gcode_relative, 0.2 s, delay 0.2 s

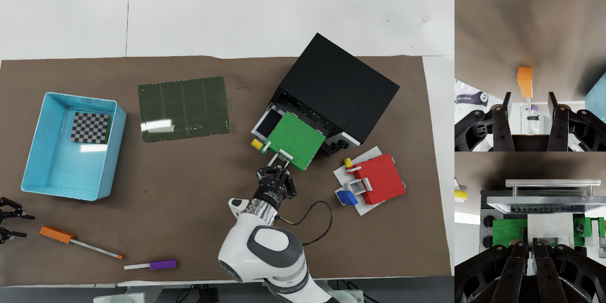R 518 -164 137, 70 -51 -51, 59 81 1, 6. L 346 637 65, -28 -67 -68, 94 -34 -5, 51. Camera 458 19 877, 14 -1 -99, -1 -100 1

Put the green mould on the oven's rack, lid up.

T1 G91 G1 X20.7 Y-15.6 Z-0.8 A0.0 B0.0 C0.0 S0.2
T2 G91 G1 X0.0 Y0.0 Z0.0 A0.0 B0.0 C0.0 S50.4
